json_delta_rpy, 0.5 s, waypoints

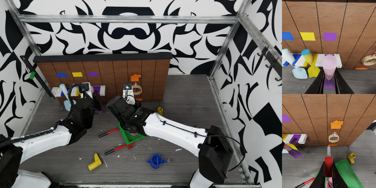R 339 -17 238, 86 3 -51, 4 -100 0, 16. L 399 168 217, 98 6 -20, 7 -100 3, 23. Camera -127 -58 870, 63 -2 -78, 0 -100 2

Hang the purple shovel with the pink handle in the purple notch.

{"right": {"position": {"x": 0.0, "y": 0.1, "z": -0.1}, "grip": 0.02}, "left": {"position": {"x": 17.9, "y": 2.9, "z": -3.4}, "rotation": {"roll": 0.3, "pitch": 0.3, "yaw": -0.5}, "grip": 0.13}}
